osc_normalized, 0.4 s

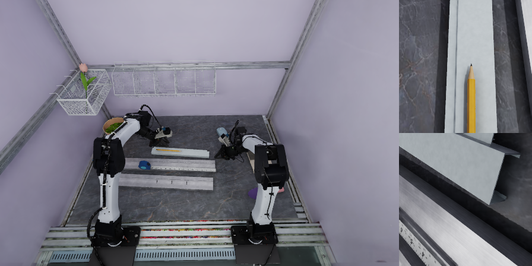R 367 -158 67, 5 75 -66, 14 -66 -73, 0. L 445 119 89, -3 -69 -72, -100 8 -3, 23. Camera -123 -58 877, 63 -1 -77, -1 -100 0

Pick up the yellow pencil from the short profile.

[0.000, 0.000, 0.002, 0.000, 0.000, 0.000, 1.00, -0.004, -0.001, -0.006, -0.004, 0.003, 0.000, 0.50]
